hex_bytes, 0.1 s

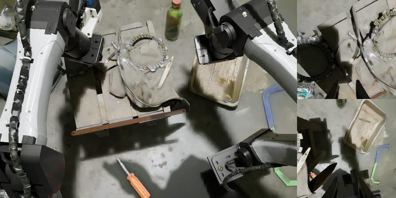R 159 652 296, 2 97 23, 98 -6 18, 32. L -139 652 290, 19 97 15, 95 -14 -27, 29. Camera 1054, 0 97 26, 100 0 0

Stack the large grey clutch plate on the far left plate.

77E7837DA82280F7E0A4C82E87A8077C28128DAAD1
